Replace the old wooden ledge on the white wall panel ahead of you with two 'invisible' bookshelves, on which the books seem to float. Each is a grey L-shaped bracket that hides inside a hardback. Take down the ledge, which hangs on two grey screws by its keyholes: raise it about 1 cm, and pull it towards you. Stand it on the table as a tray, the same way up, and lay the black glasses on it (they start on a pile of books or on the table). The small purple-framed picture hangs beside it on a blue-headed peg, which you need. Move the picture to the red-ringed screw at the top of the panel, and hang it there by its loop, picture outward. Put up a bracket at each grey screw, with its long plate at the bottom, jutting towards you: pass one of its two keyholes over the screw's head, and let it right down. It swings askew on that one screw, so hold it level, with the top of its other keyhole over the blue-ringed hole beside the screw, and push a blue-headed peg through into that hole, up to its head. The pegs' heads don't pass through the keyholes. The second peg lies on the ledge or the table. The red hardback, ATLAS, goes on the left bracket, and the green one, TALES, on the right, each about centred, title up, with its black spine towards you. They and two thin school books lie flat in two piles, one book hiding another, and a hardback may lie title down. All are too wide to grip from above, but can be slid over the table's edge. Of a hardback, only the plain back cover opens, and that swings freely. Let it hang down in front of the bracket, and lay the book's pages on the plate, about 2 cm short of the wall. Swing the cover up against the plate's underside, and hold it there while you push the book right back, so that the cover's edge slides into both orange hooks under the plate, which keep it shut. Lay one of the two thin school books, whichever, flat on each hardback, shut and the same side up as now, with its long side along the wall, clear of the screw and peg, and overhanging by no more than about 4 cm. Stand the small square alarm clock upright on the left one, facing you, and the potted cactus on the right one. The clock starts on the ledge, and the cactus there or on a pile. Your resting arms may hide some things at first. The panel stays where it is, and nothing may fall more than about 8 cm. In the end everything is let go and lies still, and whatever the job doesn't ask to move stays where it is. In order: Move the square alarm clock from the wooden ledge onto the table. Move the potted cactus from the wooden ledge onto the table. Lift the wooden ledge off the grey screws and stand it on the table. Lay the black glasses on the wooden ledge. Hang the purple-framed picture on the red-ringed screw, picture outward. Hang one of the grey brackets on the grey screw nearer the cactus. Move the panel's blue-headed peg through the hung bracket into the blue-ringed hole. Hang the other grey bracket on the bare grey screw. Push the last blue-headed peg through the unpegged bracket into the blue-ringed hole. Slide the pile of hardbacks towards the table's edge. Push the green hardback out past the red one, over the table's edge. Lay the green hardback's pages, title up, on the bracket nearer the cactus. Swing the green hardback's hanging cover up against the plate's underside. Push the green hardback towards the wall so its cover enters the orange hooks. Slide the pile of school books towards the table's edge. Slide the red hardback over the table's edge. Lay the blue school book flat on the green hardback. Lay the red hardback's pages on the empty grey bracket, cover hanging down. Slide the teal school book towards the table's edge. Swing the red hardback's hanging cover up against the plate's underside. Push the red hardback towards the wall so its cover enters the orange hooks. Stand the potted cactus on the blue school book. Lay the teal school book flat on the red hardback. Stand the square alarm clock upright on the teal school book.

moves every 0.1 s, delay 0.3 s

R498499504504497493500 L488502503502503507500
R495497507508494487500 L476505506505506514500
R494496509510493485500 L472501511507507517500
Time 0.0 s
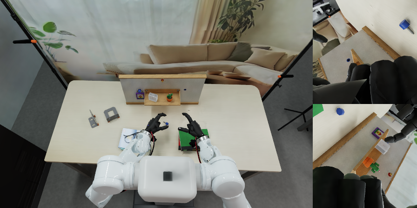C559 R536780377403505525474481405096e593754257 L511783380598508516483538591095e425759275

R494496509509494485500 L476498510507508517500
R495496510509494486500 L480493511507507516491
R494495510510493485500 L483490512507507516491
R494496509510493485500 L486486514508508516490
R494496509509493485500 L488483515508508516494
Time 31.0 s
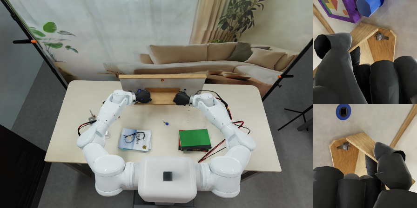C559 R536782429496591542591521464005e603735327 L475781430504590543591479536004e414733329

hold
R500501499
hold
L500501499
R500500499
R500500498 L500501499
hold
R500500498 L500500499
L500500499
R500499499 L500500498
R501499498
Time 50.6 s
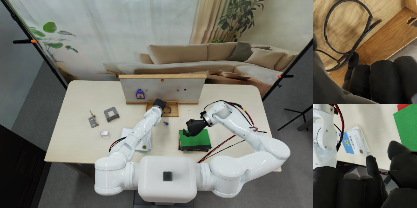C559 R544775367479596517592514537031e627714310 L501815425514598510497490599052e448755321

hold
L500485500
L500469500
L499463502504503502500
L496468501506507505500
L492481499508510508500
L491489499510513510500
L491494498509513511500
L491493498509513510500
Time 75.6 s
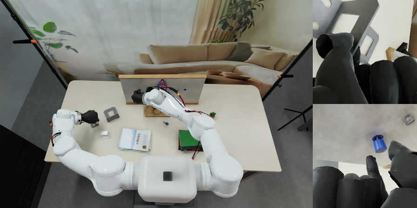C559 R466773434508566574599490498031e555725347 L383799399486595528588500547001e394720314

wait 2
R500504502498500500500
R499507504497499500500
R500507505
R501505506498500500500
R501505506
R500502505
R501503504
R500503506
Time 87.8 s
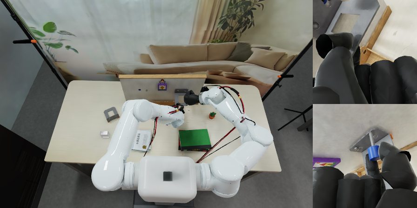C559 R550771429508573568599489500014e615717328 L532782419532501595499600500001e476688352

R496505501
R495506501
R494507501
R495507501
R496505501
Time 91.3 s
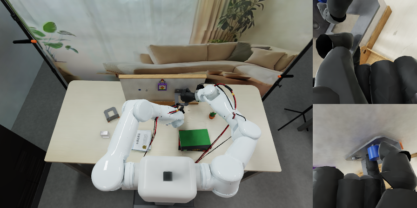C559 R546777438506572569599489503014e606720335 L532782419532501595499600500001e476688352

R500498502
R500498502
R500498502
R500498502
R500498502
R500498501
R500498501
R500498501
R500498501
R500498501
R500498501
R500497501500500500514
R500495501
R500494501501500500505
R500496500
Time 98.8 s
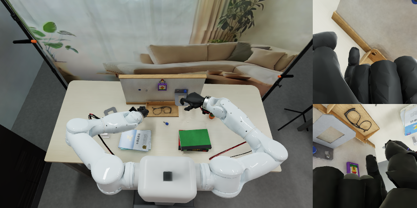C559 R539759398434571474534498406027e626717310 L457793412439556556578529556026e404709333

R497499497487511505500 L486503501499486487500
R496499497487511505500 L485502501499485487500
R496498498487511506500 L486503500499486487500
R495497498487511506500 L486502501499486487500
R494497498487511506500 L486503500499486487500
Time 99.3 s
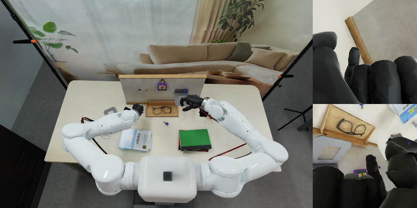C559 R537759397421556474515476404027e626718309 L450794413442572539566512574026e400711328

R494496498487510506500 L486502501500485487500
R494497498487510506500 L486503500499485487500
R493496499487511506500 L486503500499486487500
R492496499486511506500 L486503500499486488500
R492495499487510507500e494511502 L486503499499485488500
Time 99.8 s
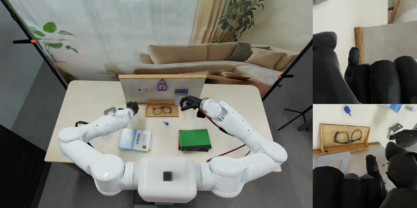C559 R535758396411540480499453412027e625720309 L443794413454585524545500589026e397713323

R492494499487510507500e494512501 L486502500499485488500
R492495499487510508500 L485503500499485488500
R492494500487509508500 L485502500499485488500
R492495500487509508500 L484502499499485488500
R492495501487510508500 L484502499499485488500
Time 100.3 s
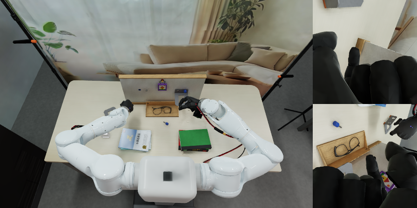C559 R531757396403524491489430429027e623724310 L437795412470595511519494598026e395714320

R490496501487510509500 L483503499499485488500
R487495502488509509500 L483502499499485488500
R480495506493506505500 L482502499499485489500
R474495510498502502500 L481501499499484489500
R482495506e493499514 L480502498499484489500
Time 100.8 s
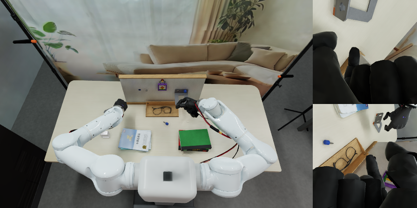C559 R526755396400508504491413451027e619729312 L429796411491600503491496599026e393714316

R495497502e503491507 L479501499499485489500
R502499501 L479503498498485489500
R501499501 L479503499499485490500
L486503499499491494500e499505494
Re505491502 L493507499500496498500
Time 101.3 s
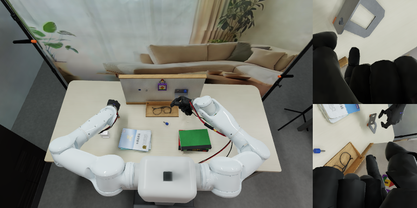C559 R520754398400506506492412453027e615731316 L420797410512599500463504593026e391715312

Re506489503 L497511499
R502500501 L498512498499498499500
L498510498
L498509499
L498510499500499499500
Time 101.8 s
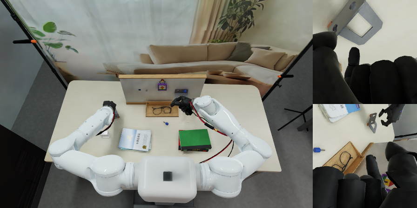C559 R520754398400506506492412453027e617729317 L417800410518598501455507589026e391716311

Re505489503 L498510498
Re505488503 L498509498
L499506499
L499504498
L499503498
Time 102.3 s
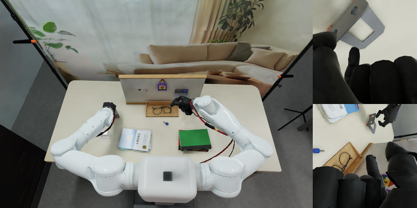C559 R520754398400507506491412453027e617727318 L416803410519598502455507589026e392718311

L500503498
L500503498
L499503498
L499502499
hold
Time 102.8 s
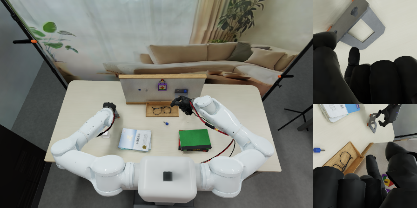C559 R520754398400506506492412453027e618726318 L416803410519598501455507589026e392718311

hold
hold
L499507499
L499513498
L498514496
L499511497
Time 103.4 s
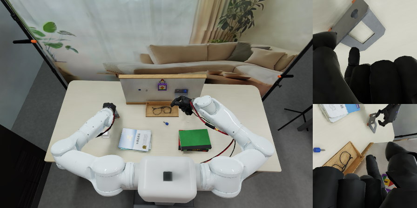C559 R520754398400506506492412453027e618726318 L416805410519598502454507589026e392719311

L499509499500499500500
L500508499
L499504499
L499504500
L499506500
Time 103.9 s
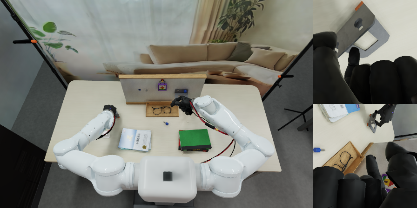C559 R520754398400506506492412453027e618726318 L416810409519598501454508589026e393721312

L500508499
L500505499
L500501500500500500488
L499500501500500500488
L499500501500500500495
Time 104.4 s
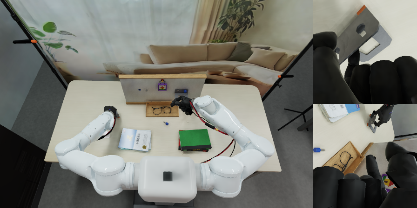C559 R520754398400506506492412453027e618726318 L416813408519598501454508588026e394722312

hold
hold
hold
L500499501500500500484
L500499501500500500484
hold
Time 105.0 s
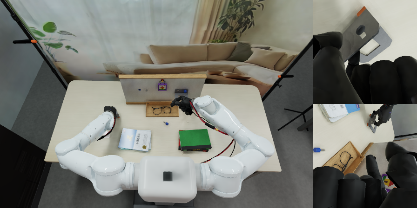C559 R520754398400506506492412453027e618726318 L416813408519598501454508588018e394722312

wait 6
L500486500
L500471500
L507465501502505501500
L514467501503510501500
L519477498503515502500
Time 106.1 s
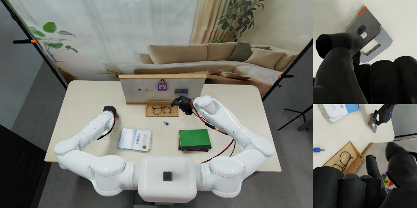C559 R520754398400506506492412453027e618726318 L415808408518598500454509588001e393720311

L520483497503517503500
L522487495503518503500
L521485497503518503500
L521486497503518503500
L521485497504518503500
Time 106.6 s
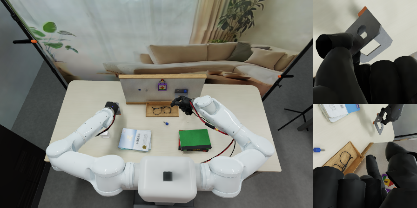C559 R520754398400506506492412453027e618726318 L423796407514599501478502598001e389714308

L520486496503518503500
L520486496503518503500
L520485497504518504500
L521485497504518504500
L521485497503518503500
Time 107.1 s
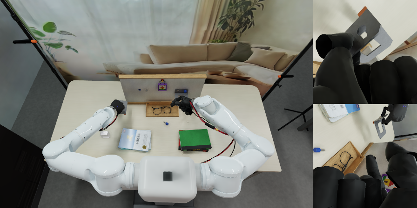C559 R520754398400506506492412453027e618726318 L433789406508600503511496599001e388711307

L520485497503518503500
L520485497503518503500
L521486497503518503500
L521485497503519503500
L521485497503519503500
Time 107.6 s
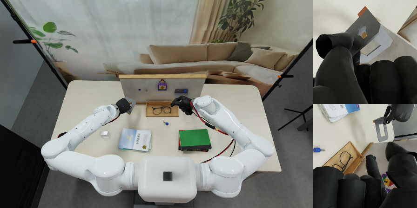C559 R520754398400506506492412453027e618726318 L443782404503600507544493590001e388709308

L520485498504518503500
L519486498504517503500
L519486497503517503500
L519486498503518503500
L519486498503518503500e506504511
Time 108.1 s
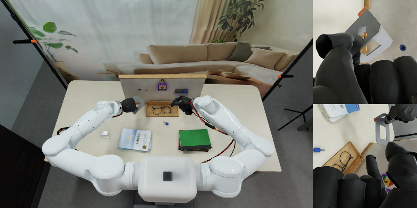C559 R520754398400506506492412453027e618726318 L454775403500599513572492569001e389708312

L519486498503517503500e506503511
L520484499503517502500
L519484499503518503500
L519485498503518504500
L519486498503517503500
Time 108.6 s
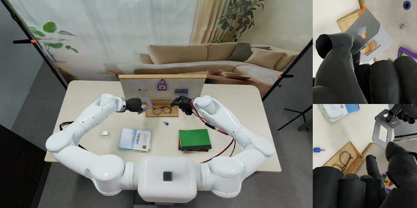C559 R520754398400506506492412453027e618726318 L464767401499598518591494540001e392708318

L519486498503517503500
L518486498503518504500
L519486498503518503500
L519486498503517503500
L519486498503517503500
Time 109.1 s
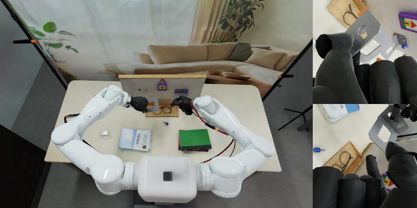C559 R520754398400506506492412453027e618726318 L474760400499597524600499508001e397704326

L519485498504518503500e516481519
L518486499504518504500e517479519
L517487498503518504500
L511492499502510502500
L502498501
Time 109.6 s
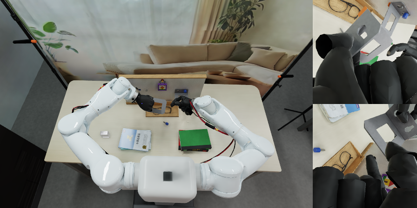C559 R520754398400506506492412453027e618726318 L484753398502595530597506475001e404698335

L498502501
hold
hold
hold
hold
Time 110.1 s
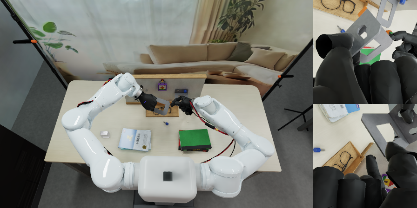C559 R520754398400506506492412453027e617726318 L487751398503595531594508467001e408695339

R493501504
R488501507
R489500504
R491500503501500500500
R491500503e497496508
R490499503e497494509
R495499502
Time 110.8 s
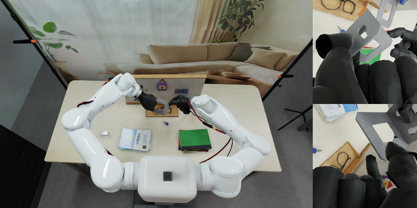C559 R516754400400506506491413452027e615727321 L487751398503595531594508467001e408695339

R495500501
R493500502
R492499502
R492499502e498494508
R495500501e500491506
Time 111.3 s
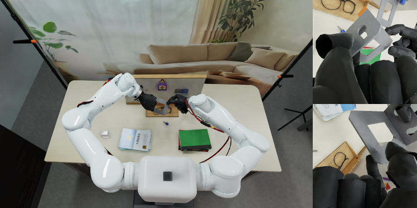C559 R513754401400506506491413452027e614725323 L487751398503595531594508467001e408695339

R499500501500500499487
R501501501500500499487
R500500500500500500495
hold
hold
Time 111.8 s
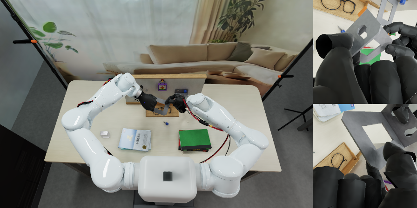C559 R511753402400507506491413452017e613724326 L487751398503595531594508467001e408695339

hold
R499500500500500500484
R499500500500500500484
hold
hold
hold
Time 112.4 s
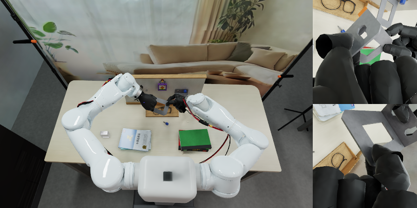C559 R511753402400507506491413452001e613724326 L487751398503595531594508466001e408695339

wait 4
L502497501500500500515
L503495502500500500515
L503493504500500500523
L502492505500500500516
L501494503500500500507
L500497502
hold
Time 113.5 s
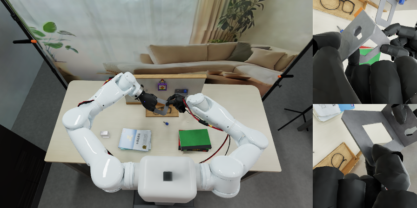C559 R511753402400506506491413452001e613724326 L488749399503595531594508466025e409694339

hold
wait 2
L500486496
L499474492
L500475483500497495500
L498483476500493492500
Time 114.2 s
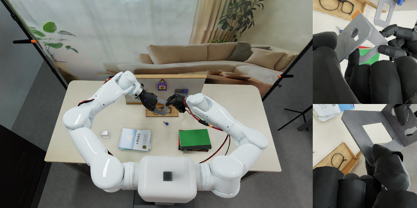C559 R511753402400506506491413452001e613724326 L487747399502595531594509467025e407694338

L497498469499490490500
L499507466499488489500e470511464
L499520468499488490500e474511464
L501528471499488492500
L502523478498492495500
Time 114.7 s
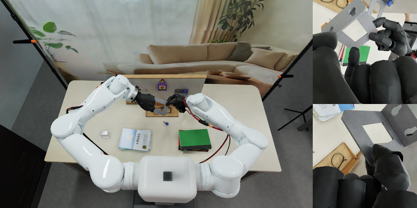C559 R511754402400507506491413452001e613724326 L486740388512594532598494483025e397696328

L503524485500494498500
L504531490502492499500
L505537487500491499500
L506536490500492499500
L506537493500493500500
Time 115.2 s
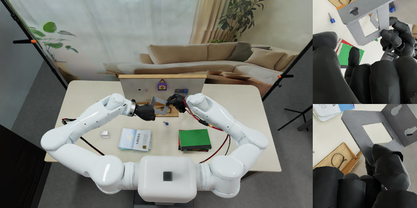C559 R511754402400507506491413452001e613724326 L486753381513592536599486500025e390701316

L506537494500493501500
L507537495500492501500
L508537497500491502500
L507536497500491502500
L508536499499490501500
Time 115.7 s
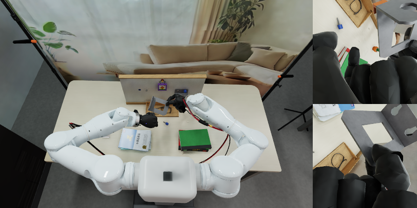C559 R511754402400507506491413452001e613724326 L489771379507591540598486516025e391707316

L510537499498488501500
L509532499498489501500
L512530501497487501500e516527507
L516531506497483502500e523532510
L521527509497482502500
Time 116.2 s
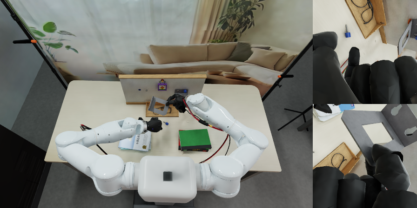C559 R511754402400507506491413452001e613724326 L494788380497592540593489534025e398717321

L521525511497483502500
L522522515498483502500
L522521517498482503500
L514513511499489502500
L511512511499491502500
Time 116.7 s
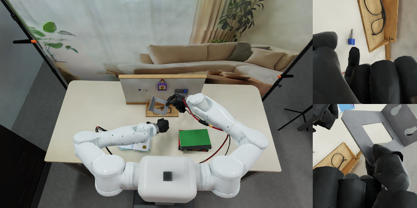C559 R511754402400507506491413452001e613724326 L504801385481593532579494562025e411731327

L511514514500489503500
L515512512500490503500
L508509508499493502500
L505509506499496501500
L502511506500496501500
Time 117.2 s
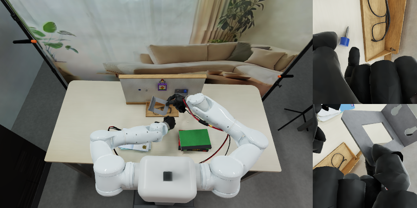C559 R511754402400507506491413452001e613724326 L512808392470592527565498576025e426739332

L502510504500497501500
L501509503500498501500
L501508503500498501500
L502508502500498501500
L502508501500498500500
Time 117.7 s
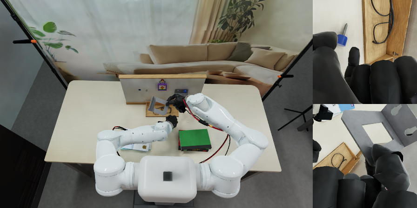C559 R511754402400507506491413452001e613724326 L514811395468591525561499579025e433741333

L501508501499498500500
L500506500
L500502499
hold
hold
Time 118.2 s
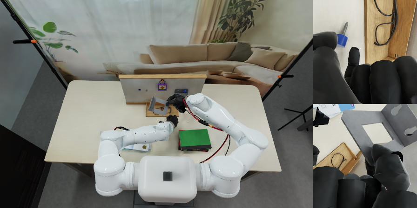C559 R511754402400507506491413452001e613724326 L515814396467591524559500581025e436743333

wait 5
L500505501500501500500
L500509501500502500500
L499510501500502501500
L499508500500502501500
L499507501
L499507501
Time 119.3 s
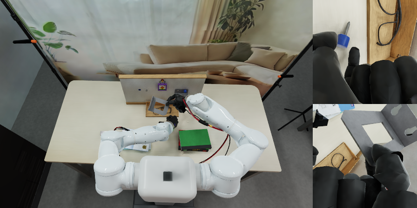C559 R511754402400507506491413452001e613724326 L515817396467591524560500580025e437743333

L500507501
L500507501
L499505501501501500487
L499503500501501500487
L499502500500500501495
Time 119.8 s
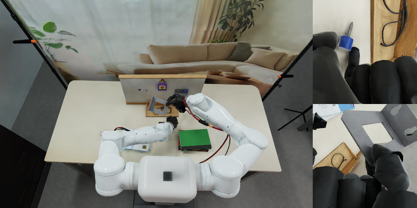C559 R511754402400507506491413452001e613724326 L515820397467591525561500579025e438743333

hold
hold
hold
L499501500500500500486
L499501500500500500486
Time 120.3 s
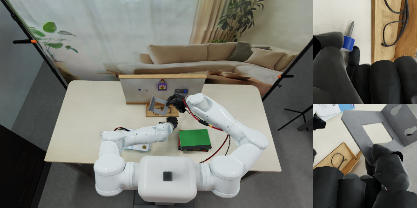C559 R511754402400507506491413452001e613724326 L515820397467591526561500579016e438744333

L500501500500500500488
L500501500500500500488
L499501500500500500488
L499500499
L500500499
L500501500
L500501500
L500487500
L500473499
L495463505502504500490
L489463510504508500490
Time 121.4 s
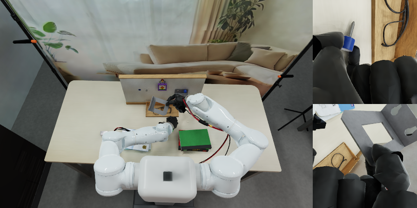C559 R511754402400506506491413452001e613724326 L514820397466591525561501579016e436742333

Re503492502 L488473510504506500490
R498486500502504507500e506496495 L482472511505510500490
R497473501504508513500 L471467514507515502490
R498470504502511515500 L462464520508515503490
R501471508501512514500 L467464517508517502490
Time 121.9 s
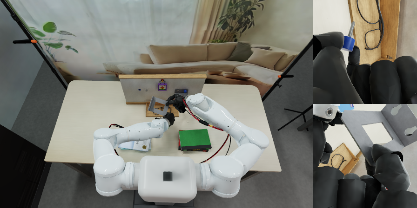C559 R510751403400502509494413451001e614724325 L507806399469589533570499571016e425735334

R506481512499512511500 L470468515507514502490
R509492515497511507500 L474472512506511502490
R510497516497511505500 L479475511505511502490
R508505513496512504500 L477476512505511502490
R506514509495512503500 L476475513506511502490
